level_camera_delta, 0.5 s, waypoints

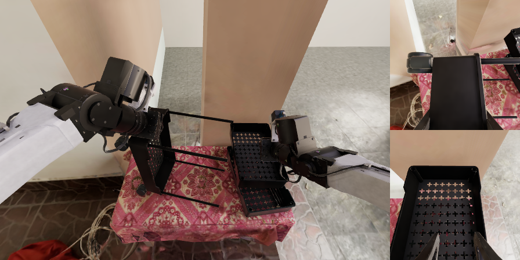R 244 478 386, 1 66 75, 100 -1 -1, 44. L -124 359 359, 16 77 62, 97 -1 -24, 53. Camera 625, 0 72 69, 100 0 0

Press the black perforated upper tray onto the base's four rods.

R500500500500500500499 L462486512491502448459
